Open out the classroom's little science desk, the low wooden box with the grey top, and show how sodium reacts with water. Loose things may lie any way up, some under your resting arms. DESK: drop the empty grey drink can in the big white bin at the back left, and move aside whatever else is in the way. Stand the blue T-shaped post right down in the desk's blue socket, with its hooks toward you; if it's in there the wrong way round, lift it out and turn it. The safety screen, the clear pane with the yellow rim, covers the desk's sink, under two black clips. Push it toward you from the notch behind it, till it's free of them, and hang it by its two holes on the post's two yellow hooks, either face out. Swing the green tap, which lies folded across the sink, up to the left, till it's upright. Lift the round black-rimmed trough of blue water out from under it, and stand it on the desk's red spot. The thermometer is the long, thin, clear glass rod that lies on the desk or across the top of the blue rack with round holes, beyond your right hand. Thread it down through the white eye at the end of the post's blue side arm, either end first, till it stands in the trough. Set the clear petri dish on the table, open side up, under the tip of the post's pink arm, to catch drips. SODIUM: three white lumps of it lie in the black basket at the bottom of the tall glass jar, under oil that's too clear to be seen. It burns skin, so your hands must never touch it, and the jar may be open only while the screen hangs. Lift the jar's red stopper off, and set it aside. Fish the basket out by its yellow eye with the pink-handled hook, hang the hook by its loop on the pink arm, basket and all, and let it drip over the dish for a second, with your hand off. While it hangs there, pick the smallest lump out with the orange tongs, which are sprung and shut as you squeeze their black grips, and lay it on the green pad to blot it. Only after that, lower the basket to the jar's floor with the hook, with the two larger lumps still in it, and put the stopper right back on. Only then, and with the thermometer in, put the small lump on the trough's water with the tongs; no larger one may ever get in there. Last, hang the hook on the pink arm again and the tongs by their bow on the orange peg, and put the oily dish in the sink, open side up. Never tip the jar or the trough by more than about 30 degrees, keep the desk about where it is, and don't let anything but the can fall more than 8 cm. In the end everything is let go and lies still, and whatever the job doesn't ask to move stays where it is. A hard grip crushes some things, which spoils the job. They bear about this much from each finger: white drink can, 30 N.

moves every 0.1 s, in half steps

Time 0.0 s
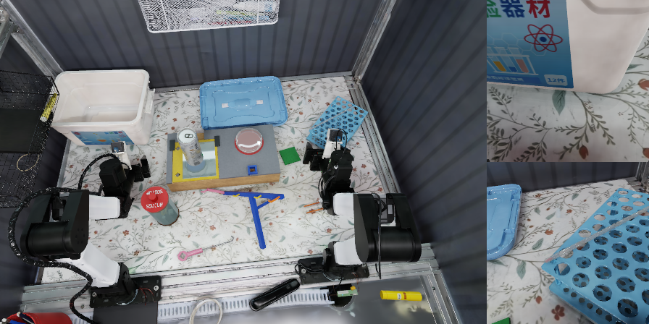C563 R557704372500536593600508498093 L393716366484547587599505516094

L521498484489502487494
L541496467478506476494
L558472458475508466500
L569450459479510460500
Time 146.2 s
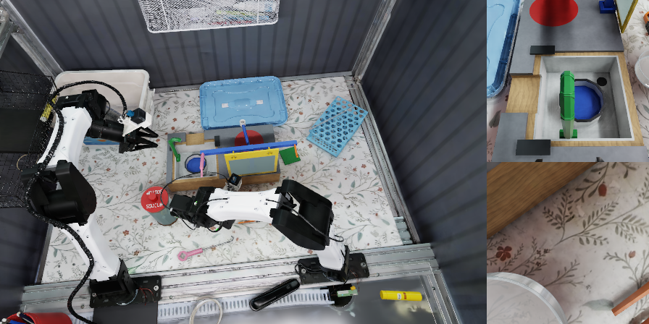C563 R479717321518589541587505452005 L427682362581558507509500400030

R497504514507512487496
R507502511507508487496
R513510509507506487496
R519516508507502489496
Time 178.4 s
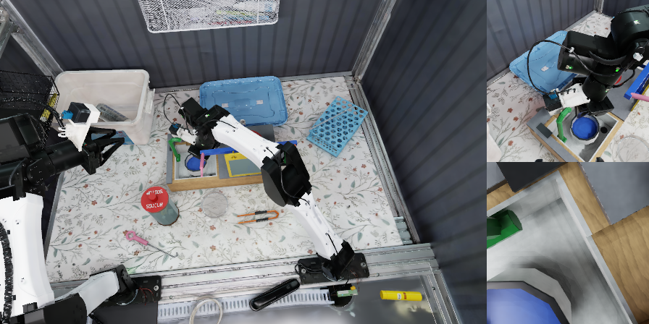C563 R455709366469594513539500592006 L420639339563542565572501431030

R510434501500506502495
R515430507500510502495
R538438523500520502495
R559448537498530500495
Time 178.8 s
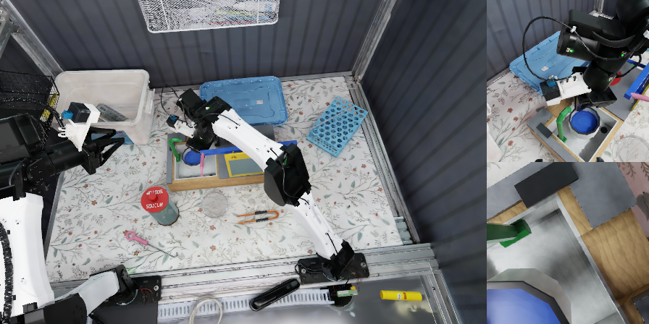C563 R455702368469594514541501591006 L420639339563542565572501431030

R567458540498532498495
R589434543502542500495
R603412540504548500495
R613382519506552500495
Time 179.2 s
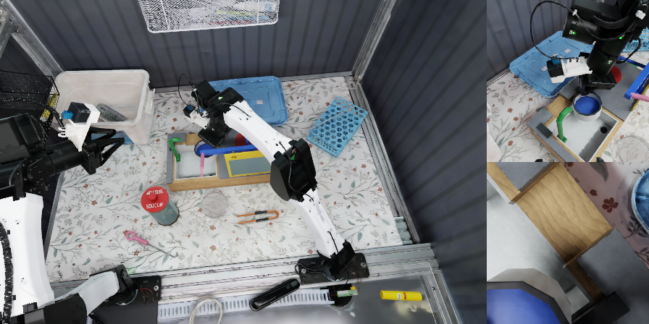C563 R467700373473595514557504582006 L420639339563542565572501431030

R588384507510540501495
R600372504512542499495
R595374488510534501495
R603374472506530500495
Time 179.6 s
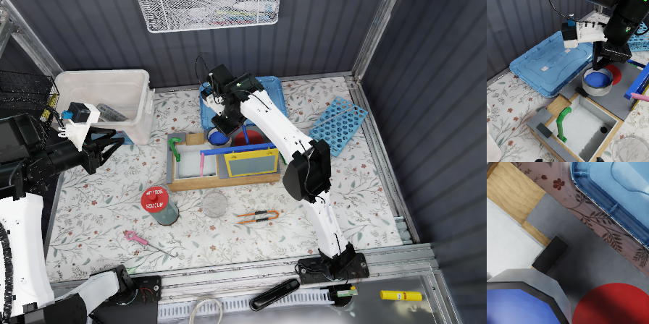C563 R480686375477595521571502570006 L420639339563542565572501431030

R602384478510508503495
R603398488512490503495
R590426499510484503495
R584448507508476503495
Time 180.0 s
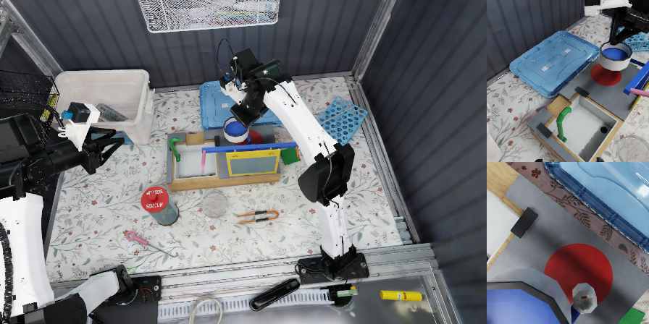C563 R494675376475594523571501570006 L420639339563542565572501431030

R578460508508468503495
R566462505510474501495
R575468514514476499495
R567476515516474503495
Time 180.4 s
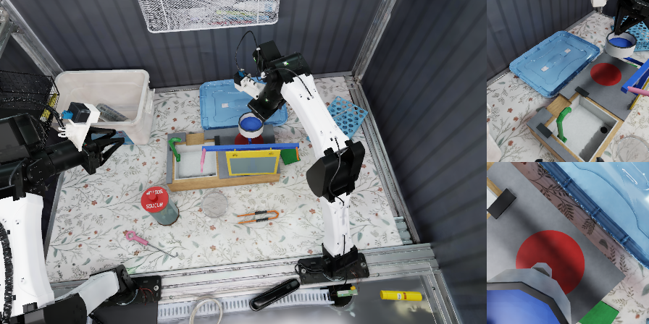C563 R504675380473594521563501578006 L420639339563542565572501431030

R559498519518470503495
R550518524520470504495
R537516519516478501495
R531536517512486497495
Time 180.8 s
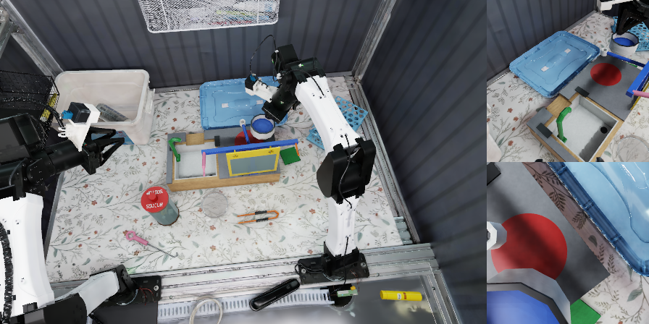C563 R512681383469593519554500584006 L420639339563542565572501431030

R516538521514490499495
R508542521512492501495
R491532517510506503495
R468528518510516505495
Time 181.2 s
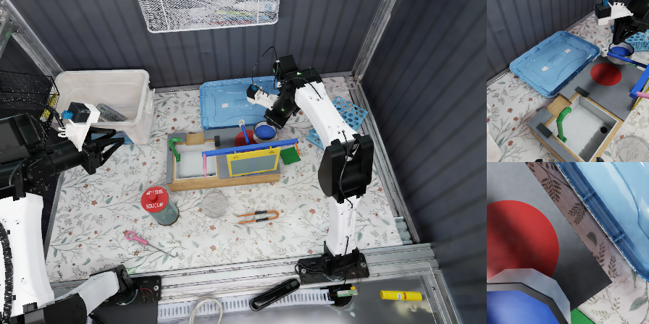C563 R513691384470594518552500586006 L420639339563542565572501431030

R459526511506522504495
R454520504504524502495
R453508506506522500495
R461508509506520500495
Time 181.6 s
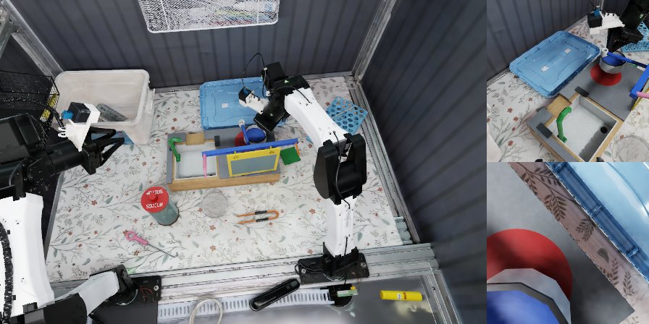C563 R505695384470593520558501582006 L420639339563542565572501431030

R473514512506518500495
R479516512506516500495
R485514511506514500495
R489506509506510500495
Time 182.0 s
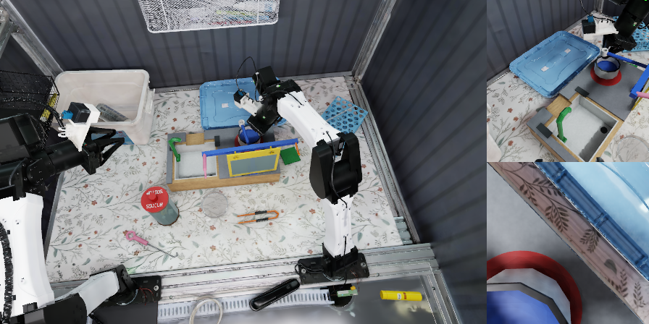C563 R501699385471593522562501578006 L420639339563542565572501431030

R496504506506506500495
R500506504504504498495
R502510500
R502510498
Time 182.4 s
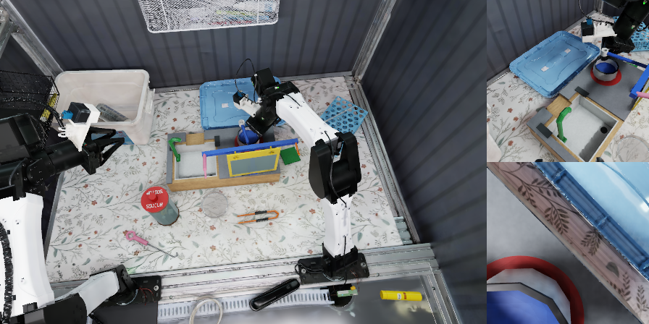C563 R501701385471593522562501578006 L420639339563542565572501431030

R502510496502502498495
R502504498
R502504498
R502504498
R502504498
R502504498
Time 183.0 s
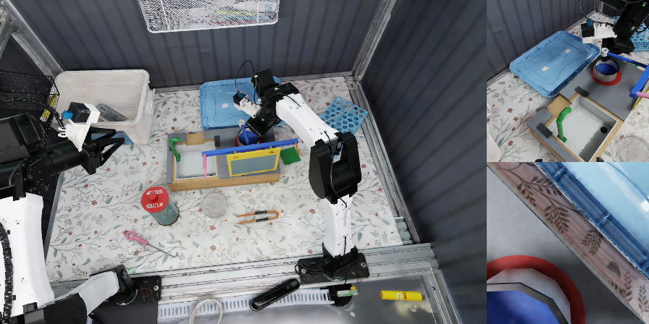C563 R501701384471593522563501578006 L420639339563542565572501431030

R502504498
R502504498
R502504498
R502504500500502498514
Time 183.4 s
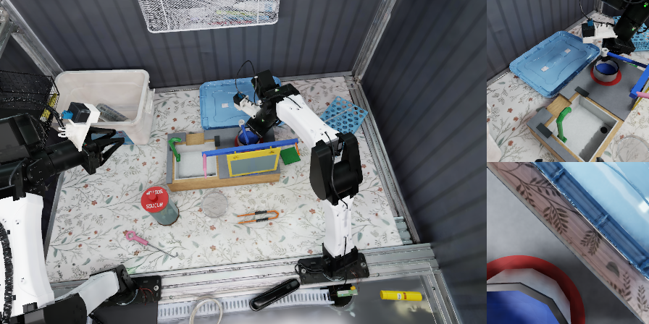C563 R501701384471593523563500578007 L420639339563542565572501431030

R502504500500502498511
R502504498498500498508
R500494502
R500490504
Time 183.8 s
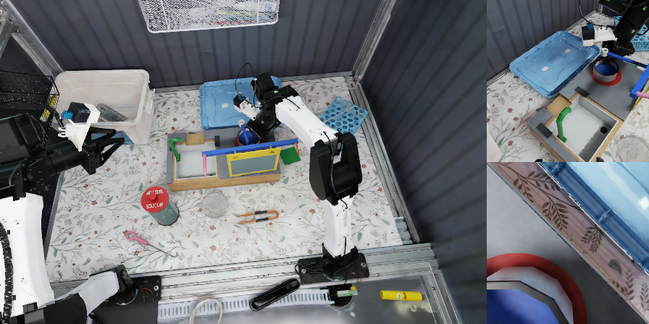C563 R501703384473594523563500577016 L420639339563542565572501431030

R500488504
R498488504
R500490502
R500494500
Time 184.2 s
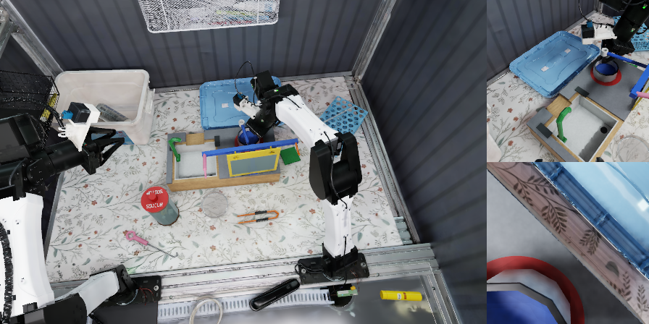C563 R501702384473593523563499577016 L420639339563542565572501431030

hold
hold
hold
hold
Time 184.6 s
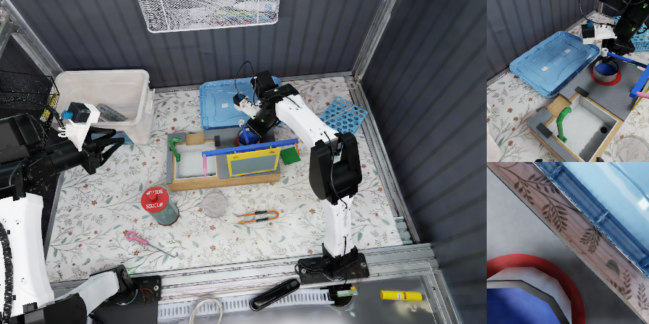C563 R501701384473593523563499577016 L420639339563542565572501431030

hold
R511480485496496498500
R523460470492494495500
R548450474495482488500
R568446479497472482500
